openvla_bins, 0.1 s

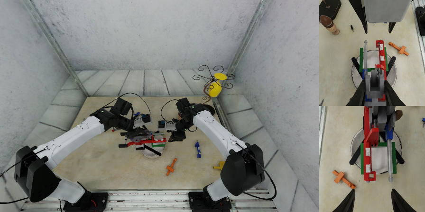R 55 162 680, -51 59 63, -5 -75 66, 56. L -73 137 658, 71 42 56, 8 74 -66, 24. Camera 792, 0 -66 -75

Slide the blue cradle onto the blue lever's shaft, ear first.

141 134 124 128 151 145 145 128 128 128 128 128 128 0
